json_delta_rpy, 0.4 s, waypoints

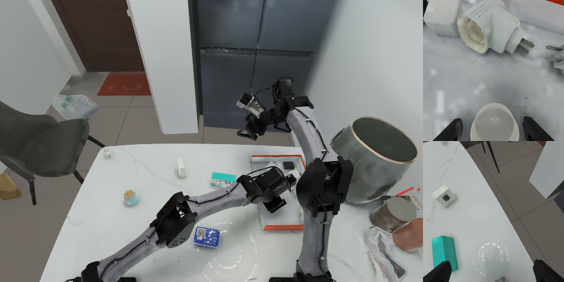R 501 -152 237, 33 66 -68, 89 -46 -2, 84. L 306 -284 30, 25 -57 -78, -91 -40 0, 63. Camera -85 -34 846, 64 1 -77, 0 -100 -1

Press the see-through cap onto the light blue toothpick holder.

{"right": {"grip": 0.92}, "left": {"rotation": {"roll": -0.1, "pitch": 0.0, "yaw": 0.0}, "grip": 0.43}}
